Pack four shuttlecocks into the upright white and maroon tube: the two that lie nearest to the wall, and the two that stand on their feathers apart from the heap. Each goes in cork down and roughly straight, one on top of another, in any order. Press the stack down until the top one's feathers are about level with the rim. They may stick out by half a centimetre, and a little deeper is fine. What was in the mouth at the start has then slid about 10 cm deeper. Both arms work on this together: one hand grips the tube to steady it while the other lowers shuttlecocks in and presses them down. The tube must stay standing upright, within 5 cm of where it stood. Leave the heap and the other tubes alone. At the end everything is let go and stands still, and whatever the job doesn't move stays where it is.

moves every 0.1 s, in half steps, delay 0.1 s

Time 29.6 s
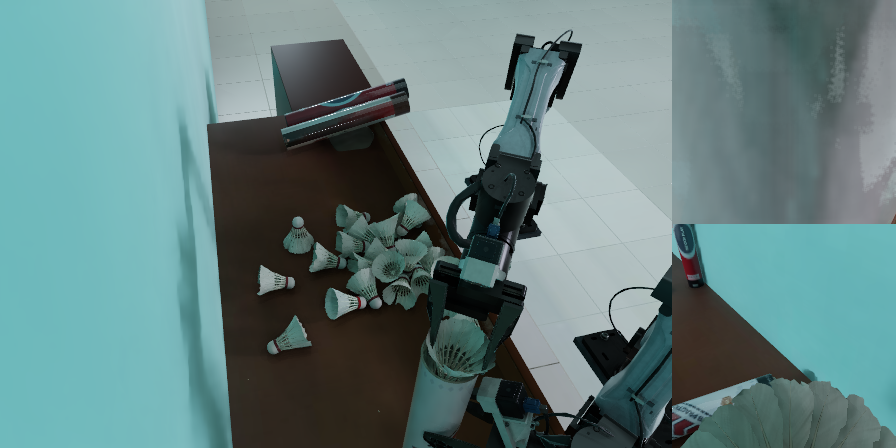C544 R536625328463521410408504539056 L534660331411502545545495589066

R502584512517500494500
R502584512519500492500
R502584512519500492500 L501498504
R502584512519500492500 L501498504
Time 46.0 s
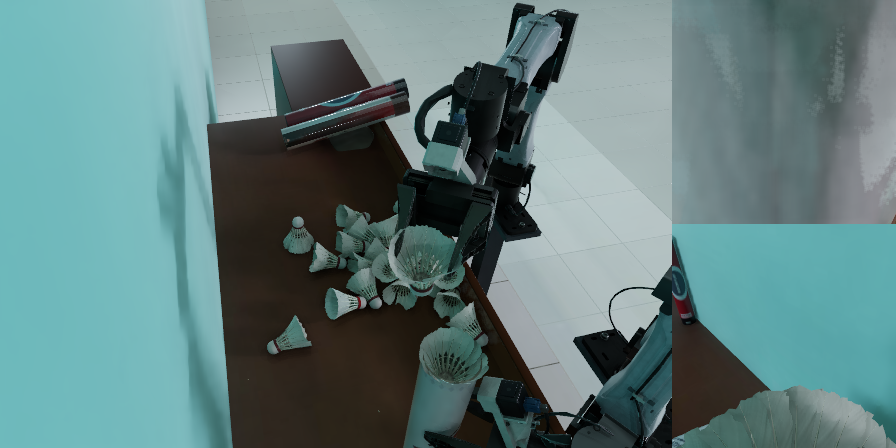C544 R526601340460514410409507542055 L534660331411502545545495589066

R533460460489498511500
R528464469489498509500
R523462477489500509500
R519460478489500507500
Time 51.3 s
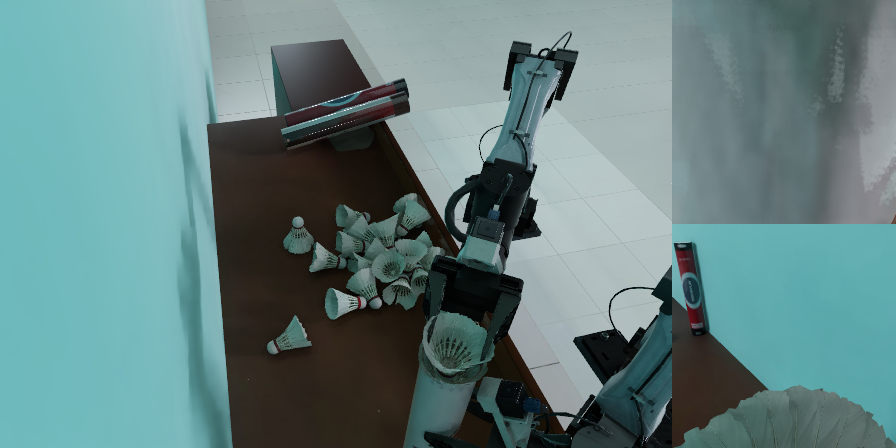C544 R534621328462501407407503538055 L534660331411502545545495589066

R501568504506502497500
R499572504509502495500
R499568506509502495500
R499564506511502495500
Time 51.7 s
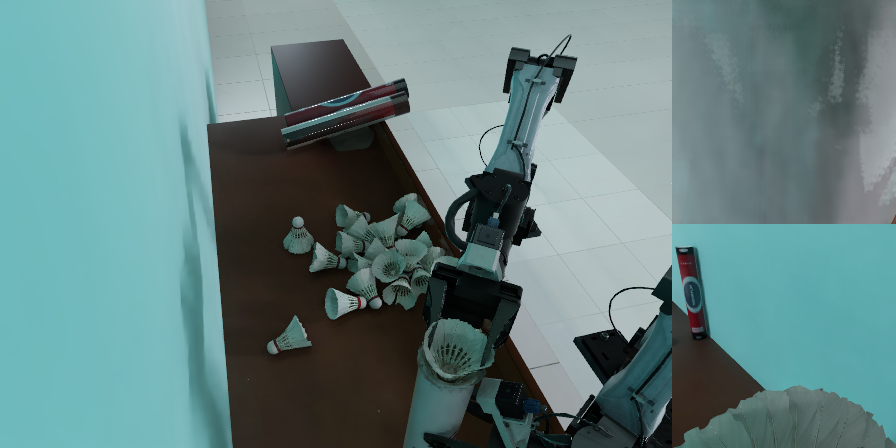C544 R535623327462498407407503538055 L534660331410502544544495590066

R497570506511502495500
R498576504513502494500
R498582504513502494500
R498586504515502494500
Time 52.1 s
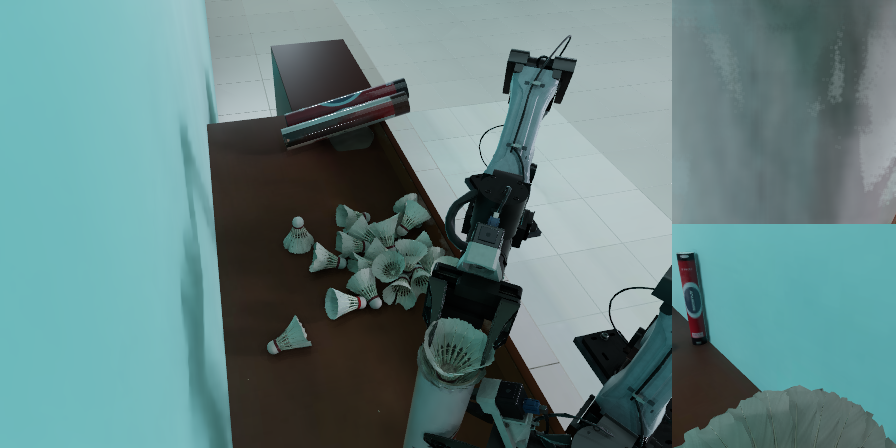C544 R535623328462496407407503538055 L534660331410502544544494590066

R498586504515500492500 L502502502
R498586504517500492500 L501502504
R498586504517500492500 L501500504
R499586504517500492500 L504502502
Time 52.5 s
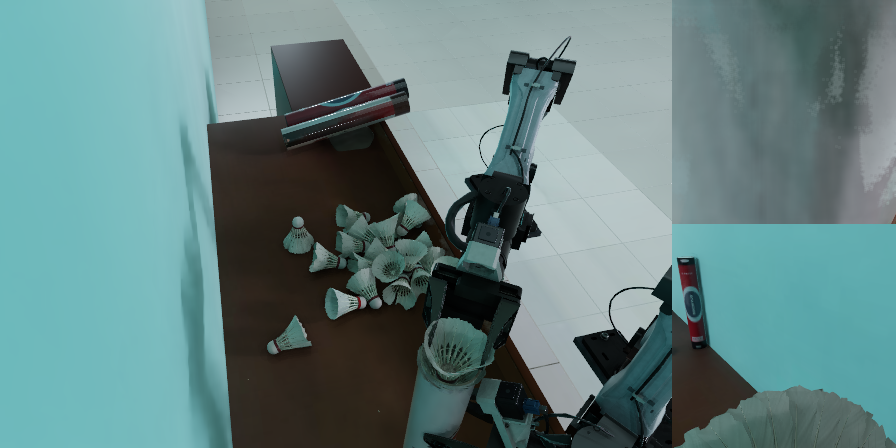C544 R535623328462495408407503538055 L534660331410502544544494590066

R498586504517500492500 L504502502
R498586504519500492500 L501502504
R498586504519500492500 L501502504
R498586504519500490500 L501502504
R498586504519500490500 L502500502
R498586504519500490500 L504502502
R498586504519500492500 L502500502
R498586504519500492500 L501500504
R498584504517500492500 L501502504
R498584504517500492500 L501500504
R498584504519500490500 L502502502
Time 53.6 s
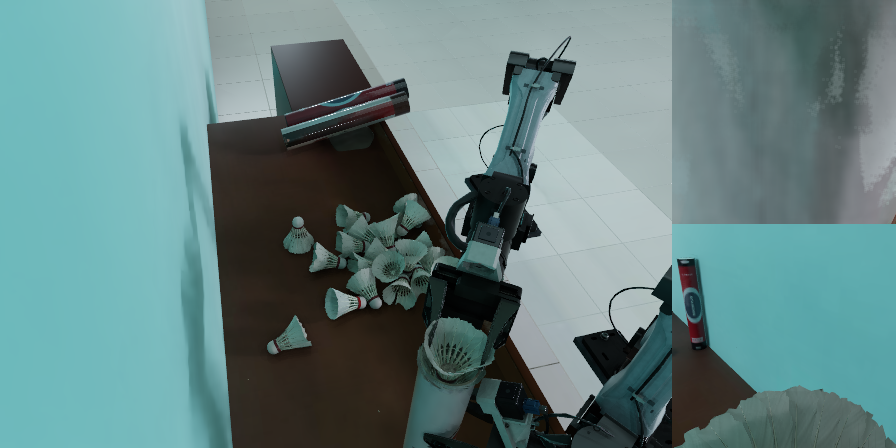C544 R535623328462494408407503538055 L534660331410502544544494590066

R498584504519500490500 L502502502
R498582504517500492500
R498582504517500492500 L502502502
R498584504519500490500 L501500504
R498584504519500490500 L501500504
R498582504517500492500
R499580504517500492500
R498584504519500490500
R498584504519500490500
R498582504517500492500
R498534504517500492527
R498488504519500490527
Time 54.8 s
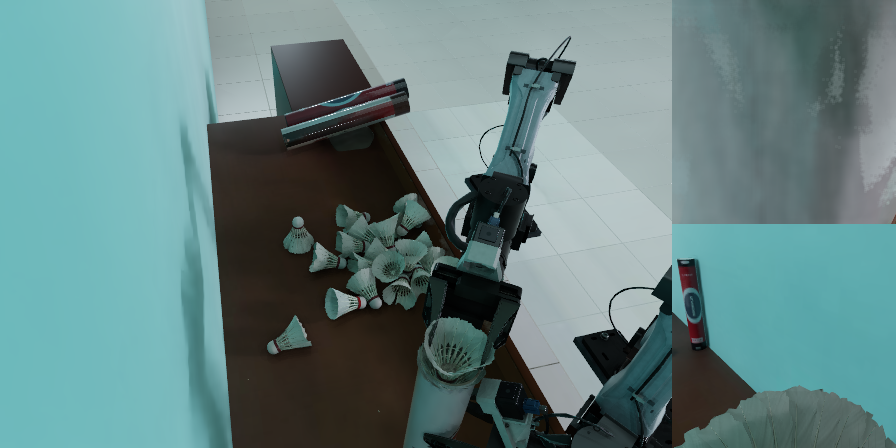C544 R535624328462496408407503538061 L534660331410502544544495590066

R499446504513500494514
R500362502488500502500 L499502496
R504364513481500508500 L499502494
R511376526477500509500 L499502494502496496500
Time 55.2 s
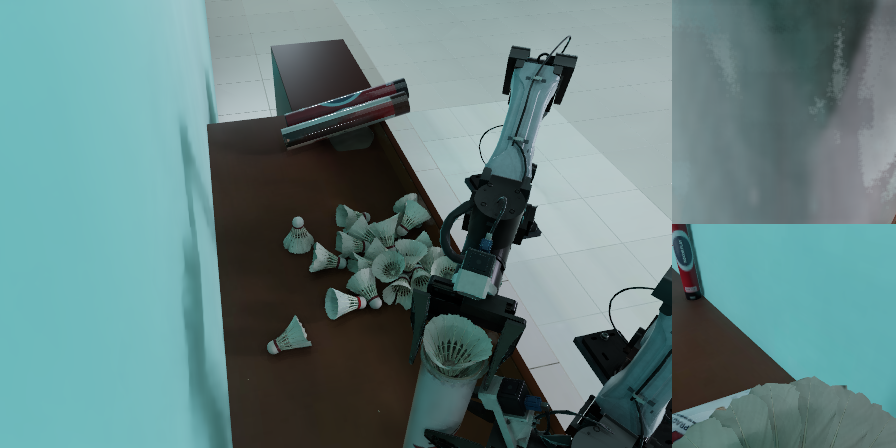C544 R534627327462513409408503539081 L535660332412501547547497588066

R519396543481500508500 L497502496504496497500
R525414558485500506500 L497502496504496497500
R531428577487500504500 L497500494504496497500
R531436585490500503500 L497502494504496497500
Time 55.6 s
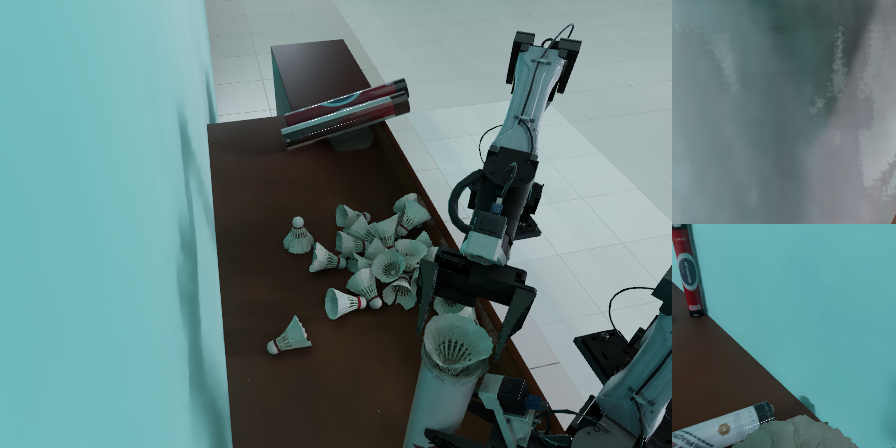C544 R537620333462510408408503539081 L535660332412501547547498588066

R523448588492502501500 L497502494504494497500
R513458586494502497500 L497502494504494497500
R497478584501504492500 L497502494505494495500
R481492584504508488500 L497504494507494495500
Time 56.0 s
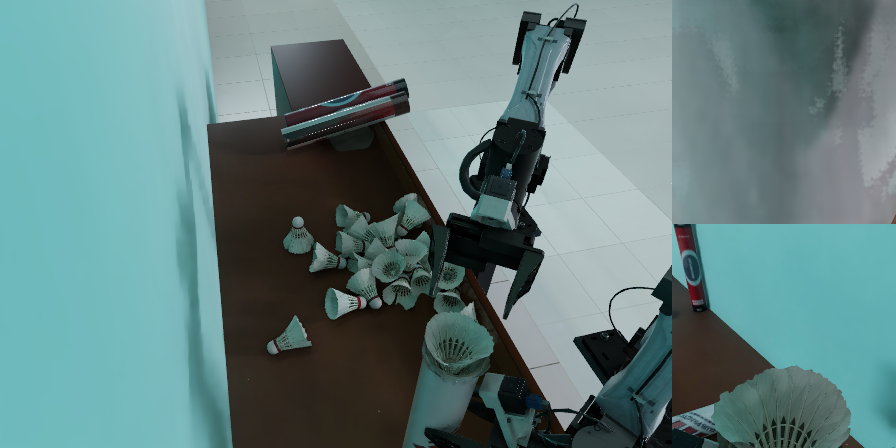C544 R540619345461514409409504540081 L535659332412501547547498588066

R473498585504510486500 L497504494505494495500
R473500583504508484500 L497502494505494495500
R473500581504508484495 L497502494505494495500
R476498578502506484495 L497500492504494497500
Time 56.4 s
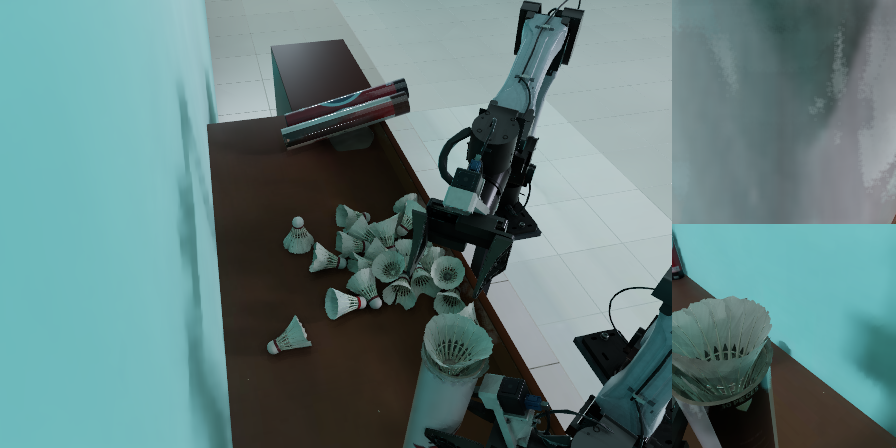C544 R534625358456527414412507547079 L535660332412501547547497588066

R478500576504506484500 L497500492504494497500
R478502576504506484500 L497500494504494497500
R478504574504506486500 L497500494504494497500
R480504574504506486500 L497500494504494497500
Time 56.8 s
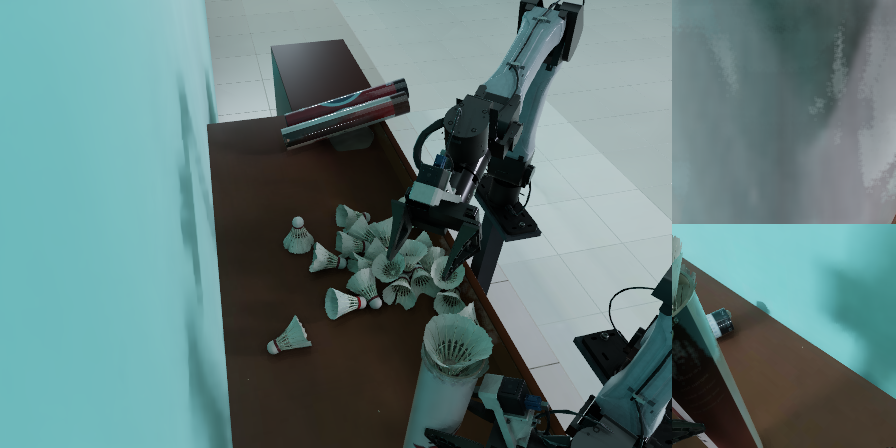C544 R529631370455539420416511553077 L535660332412501547547498588066

R480506574504506484500 L497502494504494497500
R479506572504506486500 L497502494504494497500
R479506572504504486495 L497502494505494495500
R481508570505504489495 L497504494505494495500
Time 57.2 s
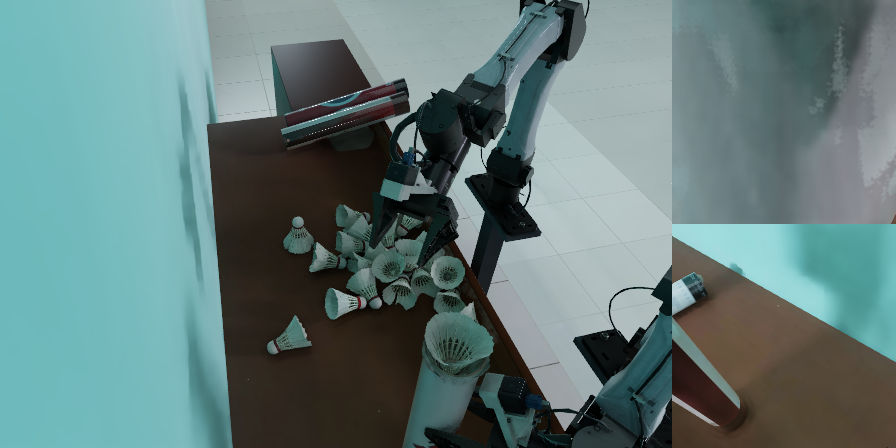C544 R524638383455552427422516560075 L535659332412501547547498588066

R481508568505504489495 L497502494505494495500
R481506566505502491500 L497502494504494497500
R479506568507502491500 L497500494504494497500
R477506566507502493500 L497502492504494497500
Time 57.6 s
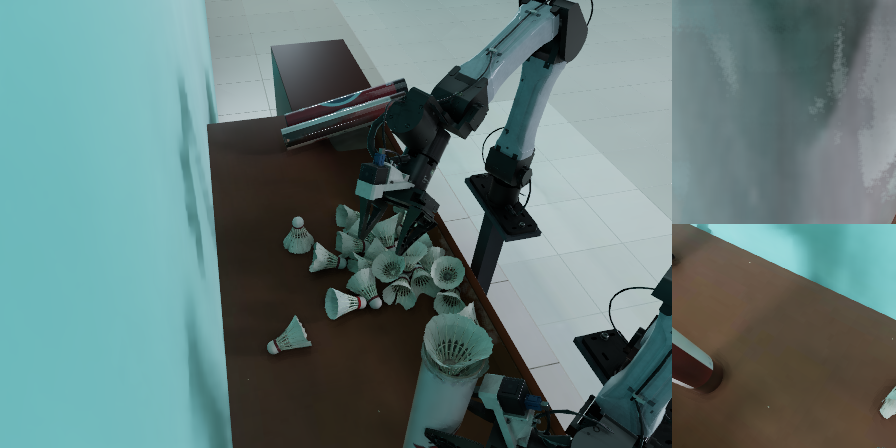C544 R520645395458564435428519566070 L535660332412501547547498588066

R474504561507502495500 L497502492504494497500
R468504558507500495500 L497502494504494497500
R467508556509500493500 L497504494505494495500
R463506556509502493500 L497504494505494495500
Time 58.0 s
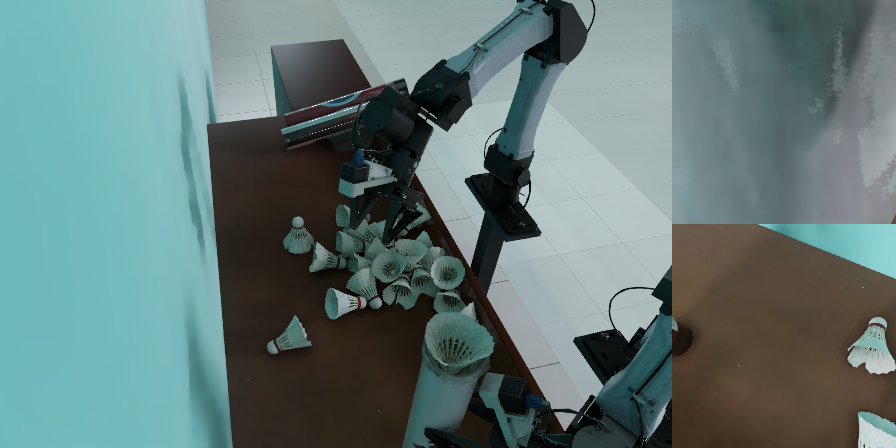C544 R517652408462574444433520572070 L535659332412501547547498588066

R461504553509502495495 L497504494505494495500
R459504555509502495495 L497502494504494497500
R459506555509502495500 L497502494504494497500
R458508557509502495500 L497504494504494497500
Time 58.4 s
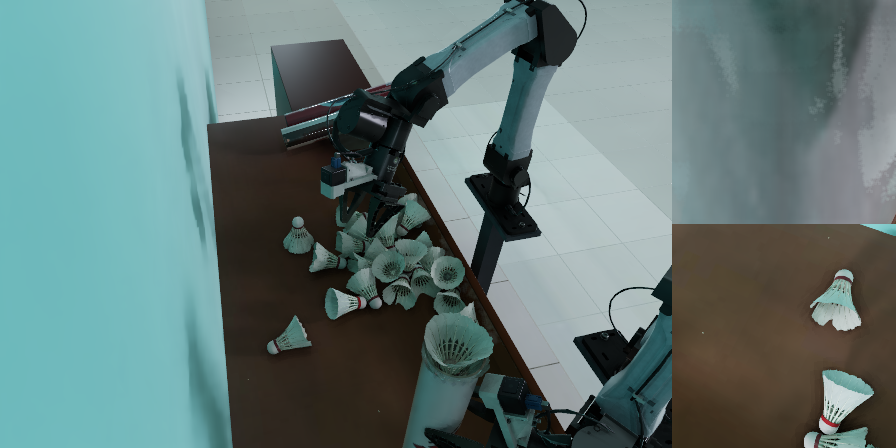C544 R513658419468582453439519577065 L535659332412501547547498588066

R458508557509502495500 L497506494505494495500
R458510559509502495500 L497506494505494495500
R456510559511502495495 L497506494505494495500
R454512561513502496495 L497506492505494495500
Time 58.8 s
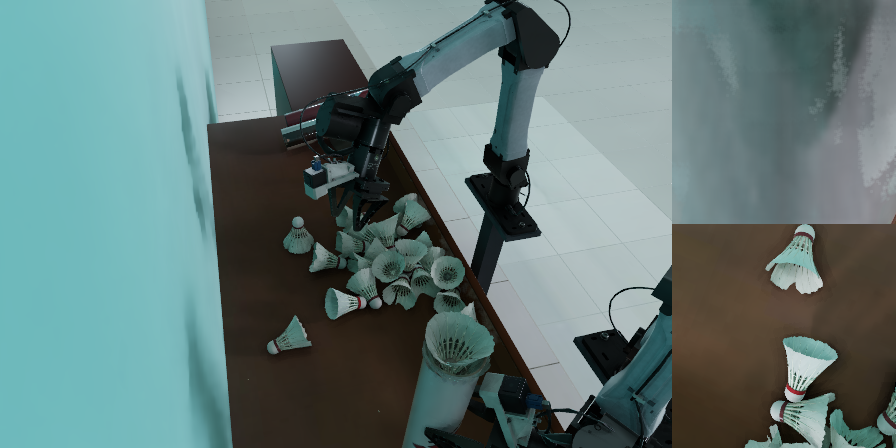C544 R509663428474588460444519580064 L535659332412501547547498588066

R454514563515502496500 L497506492505494495500
R453516567515504496500 L497506494505494495500
R453516569515504496500 L497504494505494495500
R453518571517506496500 L497504494505494495500
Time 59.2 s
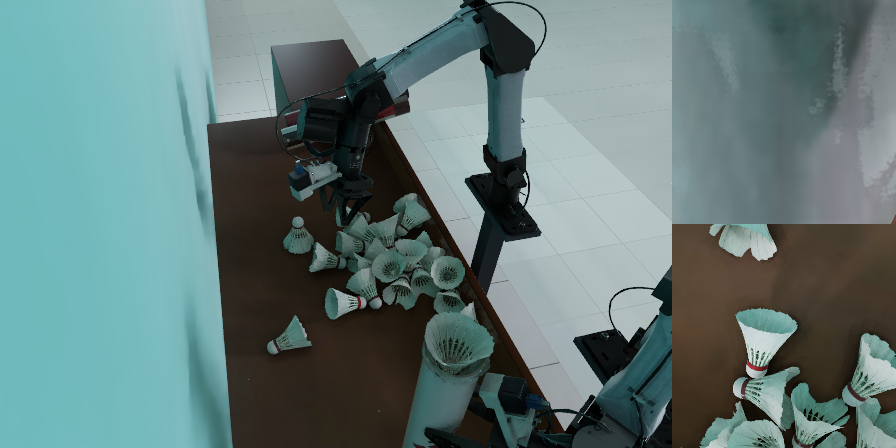C544 R504669440483594470449517584061 L535659332412501547547498588066

R453518571517506496500 L497504494505494495500
R452520573517506494500 L497504492504494497500
R452520575517506494495 L497504492504494497500
R452522575519506494495 L497504494504494497500
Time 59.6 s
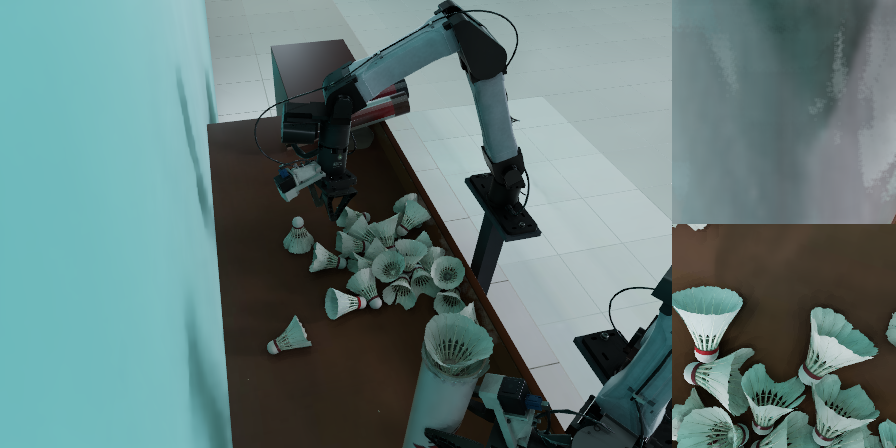C544 R498675451491598480454514588058 L535659332412501547547498588066

R454522575519504494495 L497506494505494495500
R454522575519504492500 L497506494505494495500
R463510554512502498500 L497506494505494495500
R465508550512504500500 L497506494505494495500
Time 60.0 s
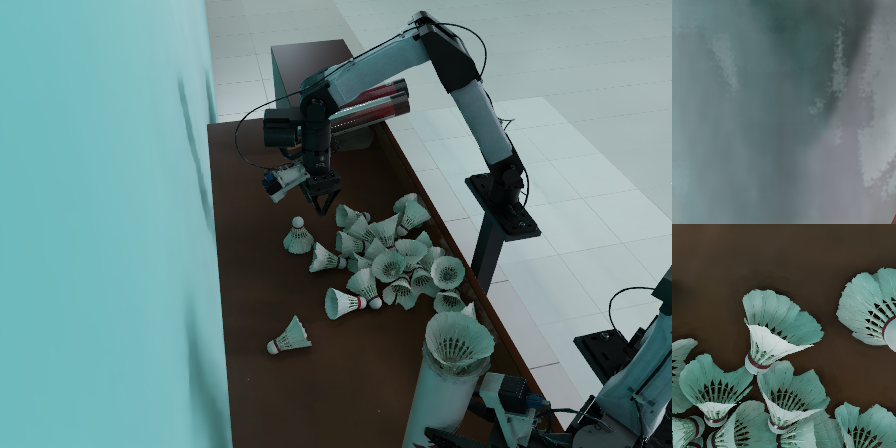C544 R493681462498599489458509591054 L535659332412501547547499588066

R468506546512502500500 L497506494505494495500
R466508548510504499500 L497506494505494495500
R475504539508502501500 L497506492505494495500
R478500533508502501500 L497506492505494495500
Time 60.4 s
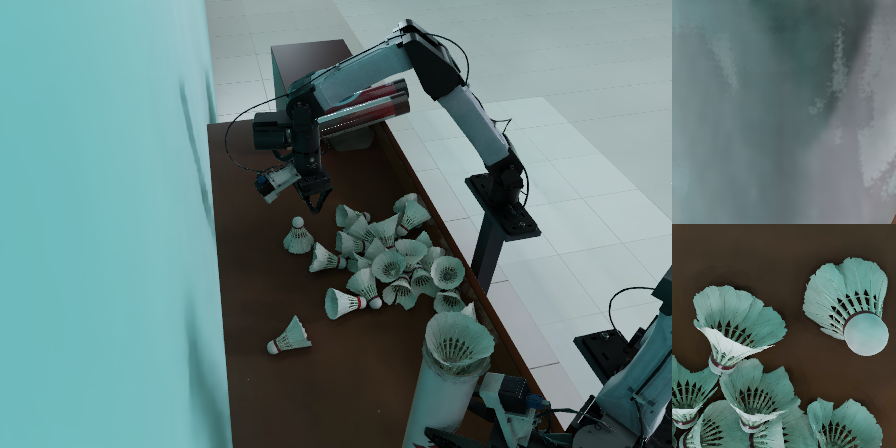C544 R490684467502600494461506592054 L535659332412501547547498588066

R478496529506502503500 L497504494504496497500
R476498529506502503500 L497502494504496497500
R480498530 L497504496502496496500
R480498528506502503500 L497502496502496496500
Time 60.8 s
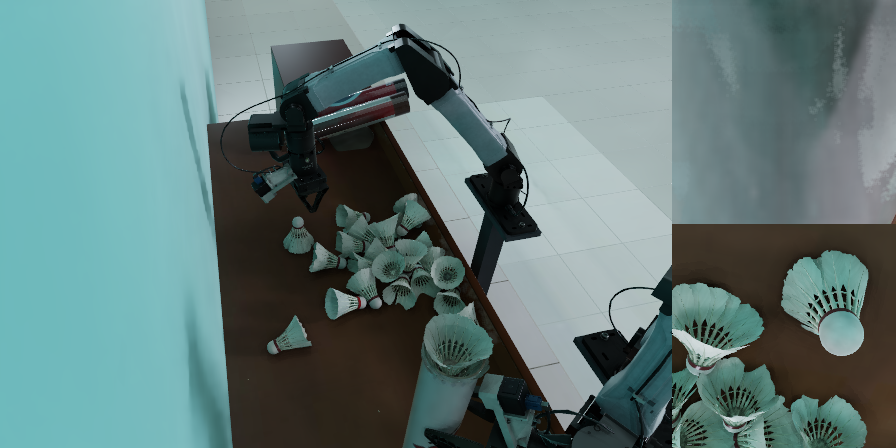C544 R489686470504600497462504592054 L535660332412501547547497588066

R483494522 L497502494502496496500
R483494520504502502500 L497500494
R483496522 L497500494
R481496522504502502500 L497500494
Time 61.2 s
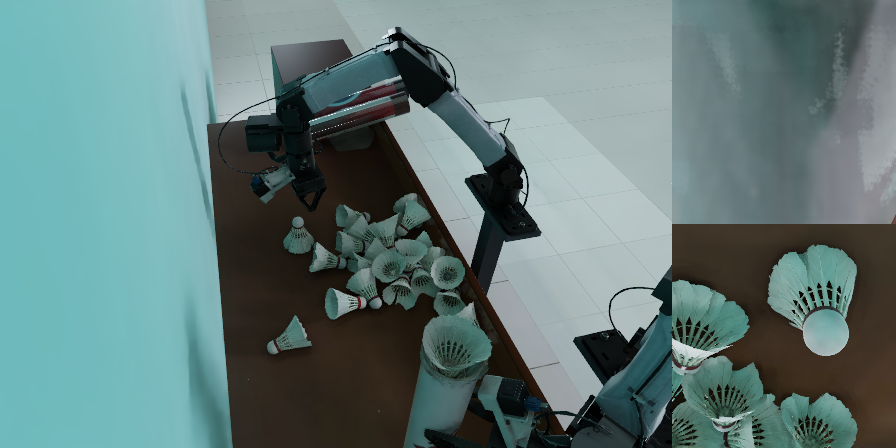C544 R488686472506600499462503593054 L535660332412502547547496588066

R484494518 L497500494
R484490512 L497500494
R487488510501500506500 L497500494
R487488510499500506500 L497500496
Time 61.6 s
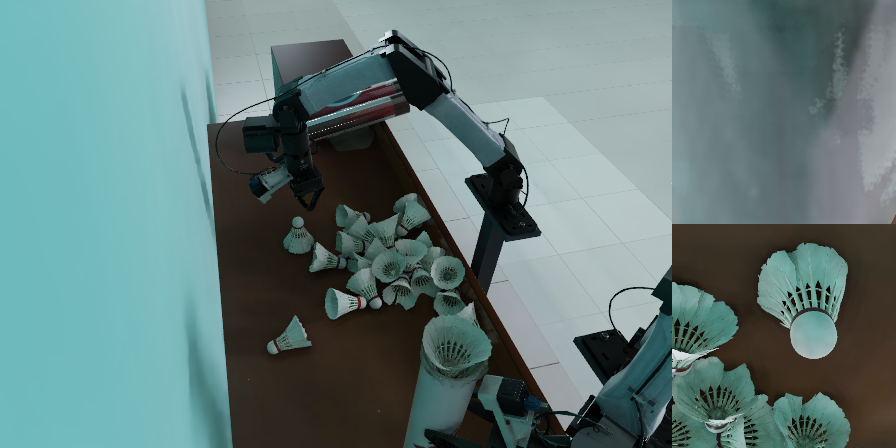C544 R488687473507600500463502593054 L535660332412502547547496588066

R489488509499500506500 L497500496
R489490509 L497500496
R489488509499500506500 L497500496
R489490509 L497500496
R489490509 L499500496
R489490509 L499500496
R489490509
R489490509
R489490509
R489488509
R489490509
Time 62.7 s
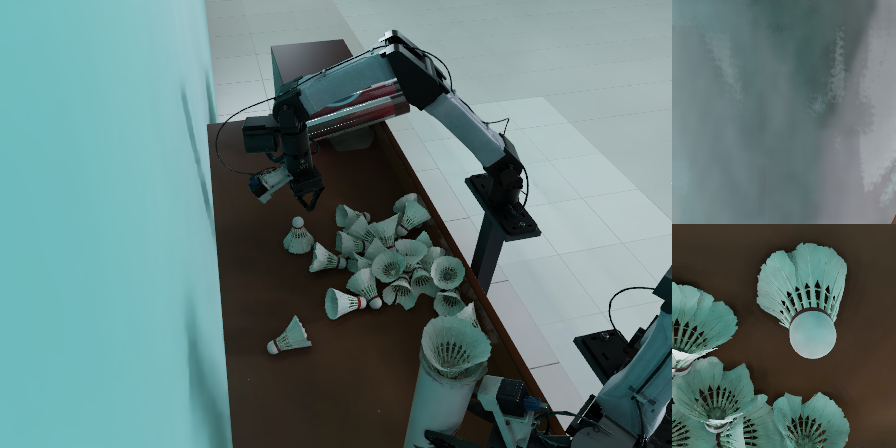C544 R488687473507600500463502593054 L534660331411502546546495589066

R489490509
R489490509
R489490509
R489490509
R489490509
R489488509
R489490509
R489490509
R489490509
R489490509
R485500508
R485510508
R479532505
R475554503
R476566501
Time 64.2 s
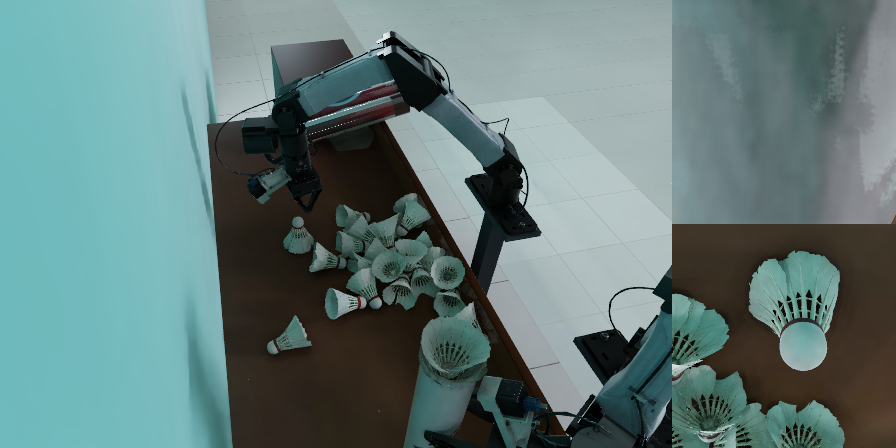C544 R486690474506600500463502593054 L534660331411502546546495589066

R478568501
R478556501
R480548501
R484532500
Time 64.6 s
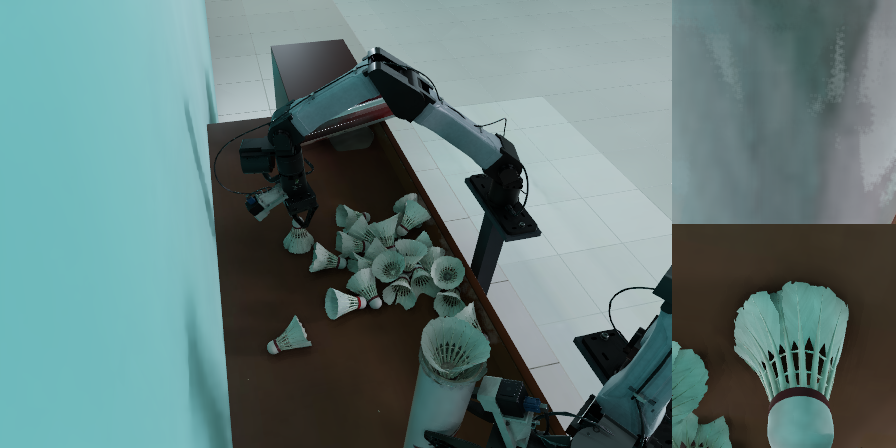C544 R484702474507600500463502593054 L534660331411502546546495589066

R488520500
R490506501499500504495
R490502501499500504495
R492500501499500504492
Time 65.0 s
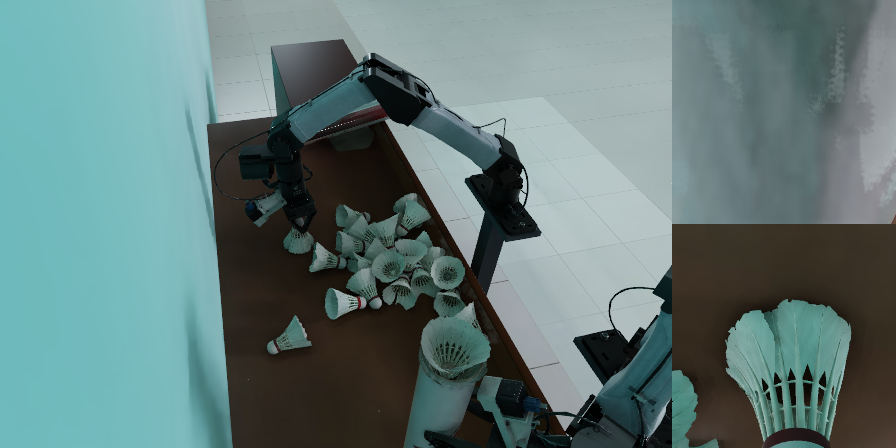C544 R483705474507600500463502593049 L534660331411502546546495589066

R492502501499500504492
R494502499500500502492
R496502499500500502492
R494500499500500502492
